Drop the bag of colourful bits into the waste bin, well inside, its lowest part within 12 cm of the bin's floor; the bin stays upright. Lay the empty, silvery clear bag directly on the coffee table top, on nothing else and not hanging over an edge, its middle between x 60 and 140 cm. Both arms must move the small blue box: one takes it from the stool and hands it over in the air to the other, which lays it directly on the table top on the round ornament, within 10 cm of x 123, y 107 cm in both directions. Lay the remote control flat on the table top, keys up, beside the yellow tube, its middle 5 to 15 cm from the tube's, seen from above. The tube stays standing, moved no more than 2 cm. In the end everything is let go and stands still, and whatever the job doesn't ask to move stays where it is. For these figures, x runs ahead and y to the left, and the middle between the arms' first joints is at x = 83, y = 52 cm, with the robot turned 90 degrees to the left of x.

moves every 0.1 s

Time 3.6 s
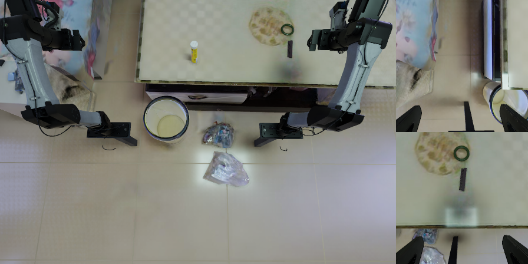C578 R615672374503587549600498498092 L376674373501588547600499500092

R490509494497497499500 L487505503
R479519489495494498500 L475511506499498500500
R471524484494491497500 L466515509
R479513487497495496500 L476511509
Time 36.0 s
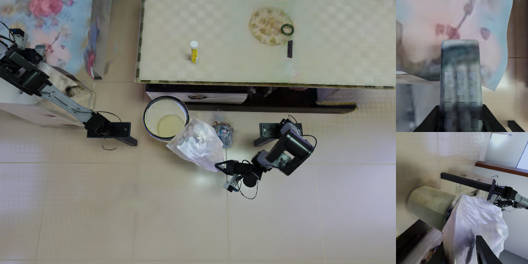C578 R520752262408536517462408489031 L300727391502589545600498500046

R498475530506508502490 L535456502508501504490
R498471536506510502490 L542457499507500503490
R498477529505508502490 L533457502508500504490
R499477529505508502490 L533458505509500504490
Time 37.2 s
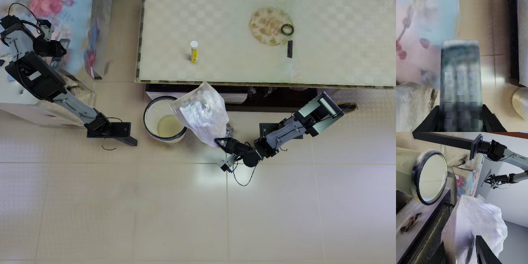C578 R517726289413526542468406492031 L334718394504591541600498496046

R506484534505510499490 L534473515507499501490
R507478539504512501490 L540475518507500501490
R506482530503510501490 L533475515507500501490
R507484531504510500490 L532474514508500501490
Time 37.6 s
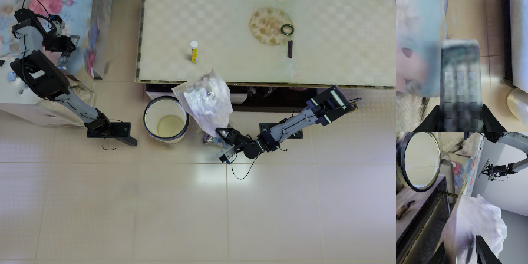C578 R518718300417523550470405494031 L345718399505592539600498493046

R508484533504511500490 L533474516508499501490
R509479538503512501490 L539474519508500501490
R508485530503510500490 L533474516508500501490
R508484529502510500490 L531474516509499501490
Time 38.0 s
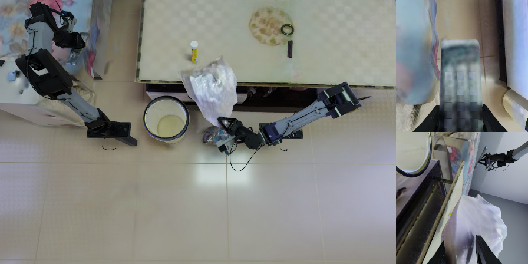C578 R521711310422520560472404496031 L356719404505593537600499491046

R509483531502510499490 L532474518509499501490
R510476536502512501490 L538475520509500501490
R505478527501509502490 L531475517509500500490
R504477525501508502490 L530475518509499500490
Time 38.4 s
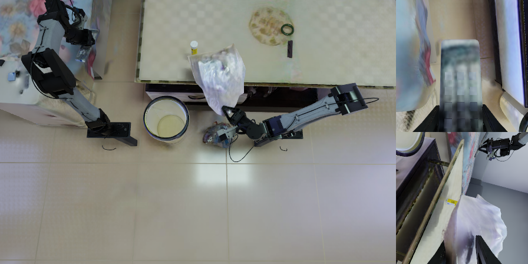C578 R525707321430519569471404498030 L367718408504593537599501489046

R505474528500508502490 L532475519510499500490
R507469532499509503490 L538476523510500500490
R503472524499507503490 L532478520509500499490
R502474523499506503490 L531480518508499498490
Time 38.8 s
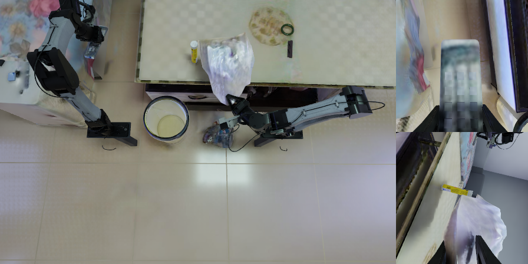C578 R529700331438518576473404501030 L378718412503592538599502486046

R504475527499506501490 L533480518508499498490
R507472533498507502490 L540480519509500498490
R503474525498505503490 L534479517509500498490
R500478526497503502490 L534480515509499498490
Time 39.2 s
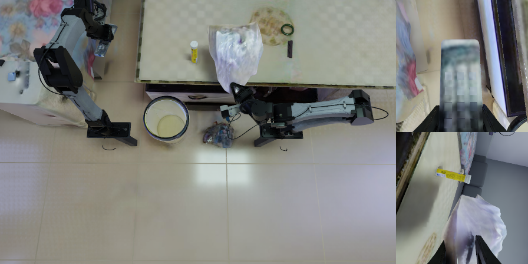C578 R533694342445519582473404505030 L389718415503592538599503484046

R499482531496503500490 L536480515509499497490
R500481537495503500490 L542480516509499497490
R496482527496501501490 L534480514509499497490
R491491528494498500490 L534480513509499497490
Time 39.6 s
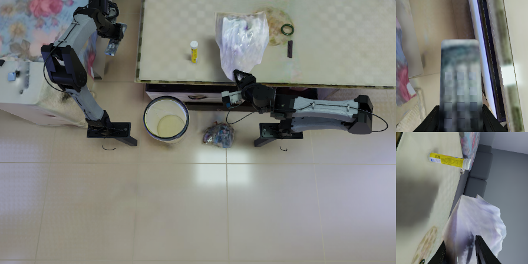C578 R535690354452523585474404511030 L400719417503592539598504482046

R489498532491497499490 L536479512509499497490
R488501539489497499490 L543480512510500496490
R487499528491495500490 L536480510509500496490
R485504527490494502490 L535480508509499495490
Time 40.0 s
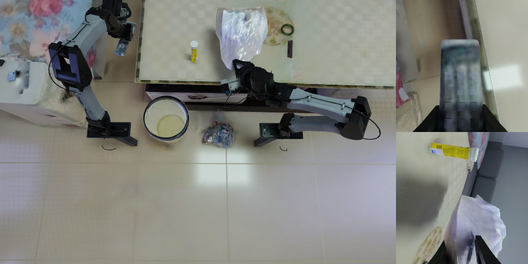C578 R535692365454532583472406520030 L412720418503591541598506480046

R485509530488494502490 L537480508509499495490
R486514536487494502490 L543480507509499495490
R486510527489494503490 L537480507509500495490
R487513525489494505490 L537480506509499495490
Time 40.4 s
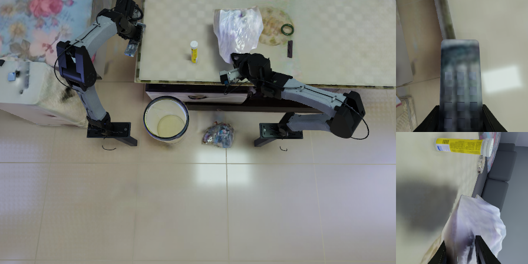C578 R534698376454542578470410531030 L423721418504590543597506479046

R489515527488494506490 L538480504509499495490
R492520533487496507490 L543481503509499494490
R490515526489496507490 L537480503508500494490
R490518520491496507490 L536481502508499494490
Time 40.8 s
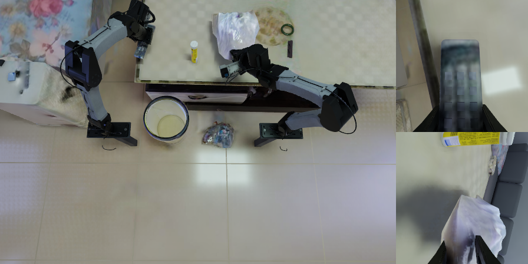C578 R535706385452549572471413540030 L435722417505589545597507477046

R491524517493496507490 L538481501509499493490
R495534518492497506490 L545482499509500493490
R497535511491498504490 L537481499508500493490
R499534502491498501490 L536483498508499493490
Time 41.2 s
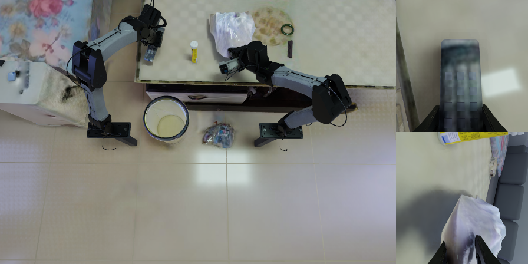C578 R534712390448549570475413542029 L446724414507588547597506475046

R498528498493498501490 L537484497508499493490
R498525498495499501490 L542486495508499493490
R500524499495500501490 L535485496507499493490
R500521499494500500490 L532489496507499492490
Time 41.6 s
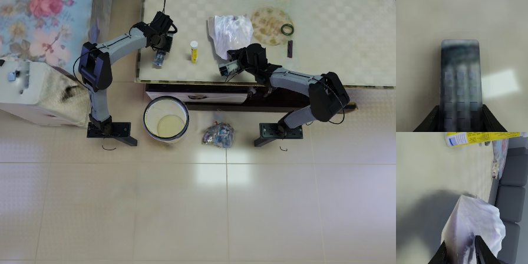C578 R533715390446548569476413542029 L457726411508587550596506473046

R500517499494500500490 L529491498508499492490
R500514500495500500490 L526495497507499493490
R500514500495500500490 L522501491504499495490
R500514500495500500490 L517503491502499495490
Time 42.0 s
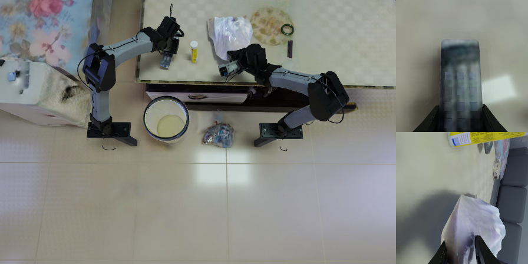C578 R533716390446549568476413543029 L465727410511584554596504473046

R500511500496500500490 L510503495502499495490
R500507499 L506501498502499495490
R500504499 L503500499502499496490
R500502500 L504499499502499496490
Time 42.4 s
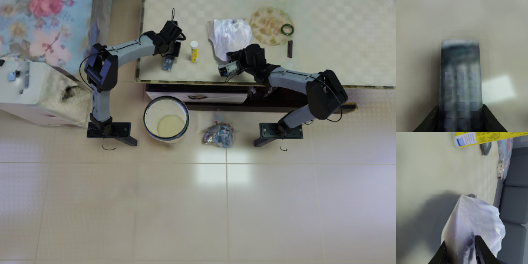C578 R533718390446551567476415546029 L466732409512583554596504474046

L504497499502499496490
L504497499502499496490
L504497498502500496490
L504498498502500497490
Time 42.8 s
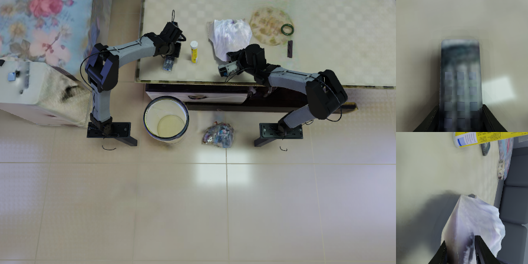C578 R533719390446551567476415546029 L467733410512583555597503474046

L503498497502500497490
L503497497501500497490
L503497496
L503496496
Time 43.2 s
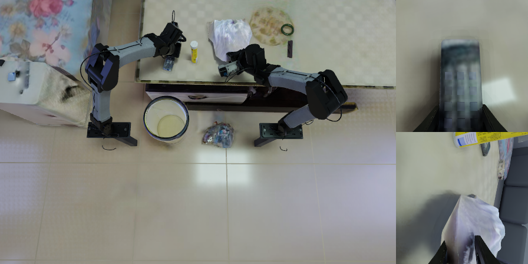C578 R533719390446551567476415546029 L467733410512582556597503475046

L503497496
L503497496
L502497496
L502496496
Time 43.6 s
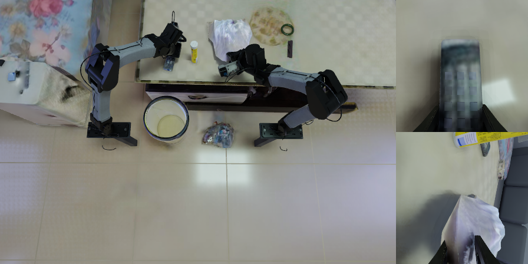C578 R533719390446551567476415546029 L467734410512582556597503475046

L501496496
L501496497
L501496498
L501496498
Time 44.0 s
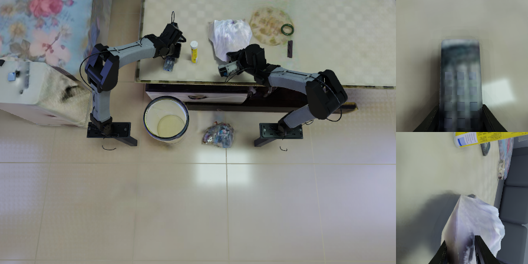C578 R533719390446552567476415546029 L467734409512582556597502475046

L501496499
L502496499
L502496500
L501496500
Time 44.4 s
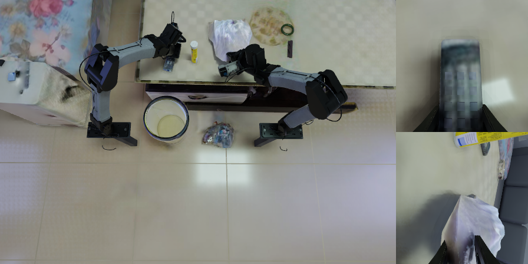C578 R533719390446552567476415546029 L467734409513582556597502475046

L501496500
L501496501
L500497501
L500496501
L500497501
L500497502
L500497502
L500497502
L500497502
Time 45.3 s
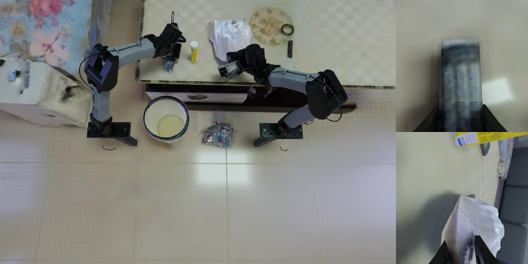C578 R533719390446552567476415546028 L467733409513582555597501475046

R500506500 L501497501501500500529
R500512500 L501497501501500500529
R501517500500500500514 L501497501501500500523
R502521499499500500506 L500497502
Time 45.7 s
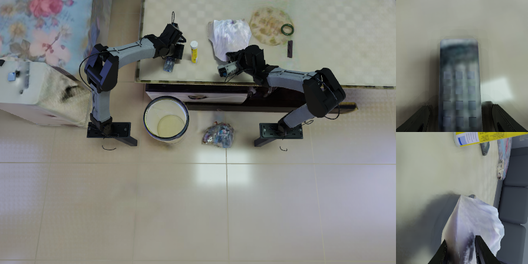C578 R533721390446550567476414545033 L467733408514582555597501474073

R503522498498500499514 L500491502
R501518498499500499507 L500486503
R500511498500500500508 L500474504
R500509498 L500462507502499498500
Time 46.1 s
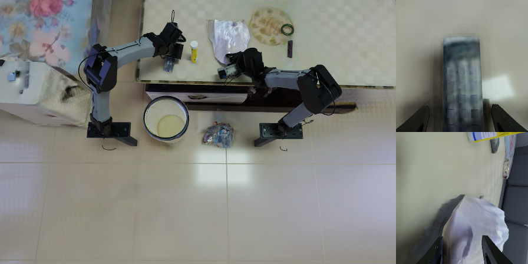C578 R533726390447552567476415546046 L466731407512584553597503474073

R503506494 L490457510502496498500
R505504492 L480458514503494497500
R507501490 L472463515502492498500
R504495493 L476475515501493499500
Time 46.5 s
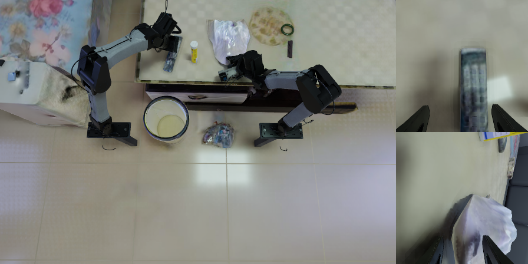C578 R535730388447554566475416548046 L461719408510584554598503478073

R507492489 L473482515501492499500
R511491485 L467488514500491499500
R513490481 L458489515499489499500
R510490486 L465492513499491499500
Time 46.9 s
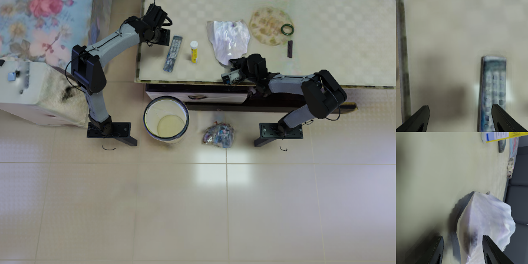C578 R538728384447553566475416547046 L451713412506583555599502486073

R513486481 L464497509498491500500
R517482474 L462502506497490500500
R519476469501500502500 L455504507497489501500
R513478478502500503500 L462505506497490501500
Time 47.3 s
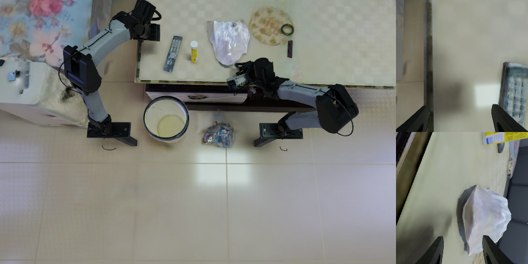C578 R544724376447554566474416548046 L439711414501584554600502495073

R502483475500500503517 L462506504497490501500
R495489467495500502517 L460508501496490501500
R491488460493500502508 L452509501496488501500
R491486471497501504500 L462507502497490500500
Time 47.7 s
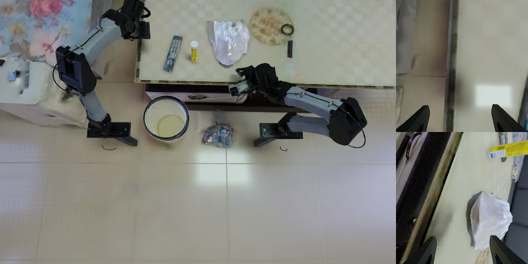C578 R544722365447559560471420553063 L427711415495585552600502505073

R489490475496504504510 L462508500497490500500
R487498472492505502510 L460510498496490500500
R485501467489505502500 L453510497495488500500
R486492480494506505500 L462509498496490500500
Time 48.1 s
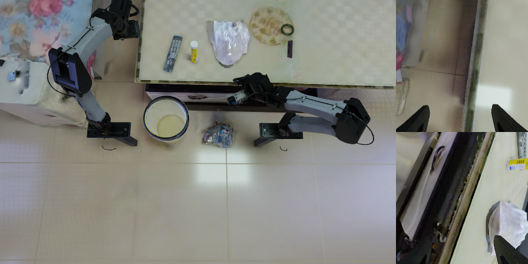C578 R542727353450569553467429562073 L414711415490586550599502515073

R485493485494508506506 L464509496496490500500
R484500484492508504506 L462511494496489500500
R483509480489508502500 L454512493496487500500
R485505486492507503500 L462511494496489500500
